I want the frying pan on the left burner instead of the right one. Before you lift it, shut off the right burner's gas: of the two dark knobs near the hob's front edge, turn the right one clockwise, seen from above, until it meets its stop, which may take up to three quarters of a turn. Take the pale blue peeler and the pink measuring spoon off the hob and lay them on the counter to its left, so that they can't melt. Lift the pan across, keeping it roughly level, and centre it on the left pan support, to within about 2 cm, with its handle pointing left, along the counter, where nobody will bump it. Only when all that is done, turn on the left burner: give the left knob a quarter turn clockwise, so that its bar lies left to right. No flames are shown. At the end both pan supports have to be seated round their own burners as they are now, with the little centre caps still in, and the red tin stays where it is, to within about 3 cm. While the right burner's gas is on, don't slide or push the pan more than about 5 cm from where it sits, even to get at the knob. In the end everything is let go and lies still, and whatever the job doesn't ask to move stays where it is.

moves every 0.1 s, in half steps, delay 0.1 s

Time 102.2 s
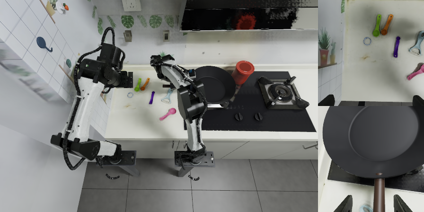C561 R532685390565572525509526404051 L452649363501588548600498500094

R531496488490498473500
R531496488490500473500
R531498488490500473500
R531496488490500473500
R531496488490500473500
R531496488490500473500
R531496488490500473500
R531496490490500473500
R527496492491500477500
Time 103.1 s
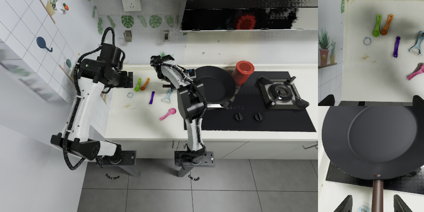C561 R533685390566571524509524403051 L452649363501588548600498500094

R524494494495500480500
R524492494495500480500
R524492494495500480500
R541470485491484485488
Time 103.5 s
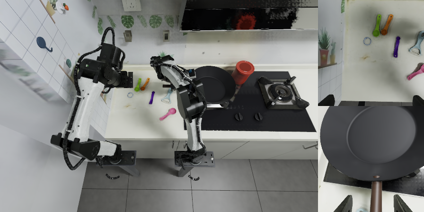C561 R533686390567570524510523403051 L452649363501588548600498500094

R560448476487470491488
R580444467484464499490
R592438472488466505500
R580458477488470505500
